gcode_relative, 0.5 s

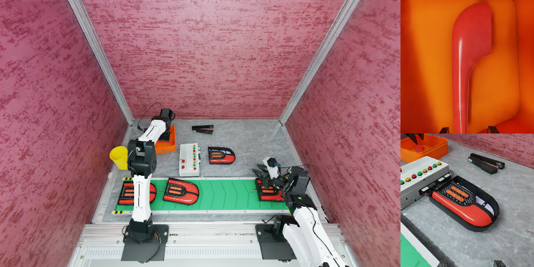R 251 -221 174, 73 60 -32, 64 -77 2, 34. L 524 287 82, 35 23 -91, 94 -1 35, 30. Camera -120 67 892, 64 -1 -77, -1 -100 1

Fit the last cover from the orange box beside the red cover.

T1 G91 G1 X0.0 Y0.0 Z0.0 A0.0 B0.0 C0.0 S34.4
T2 G91 G1 X6.1 Y4.1 Z-17.7 A-2.4 B-0.5 C-1.4 S28.1
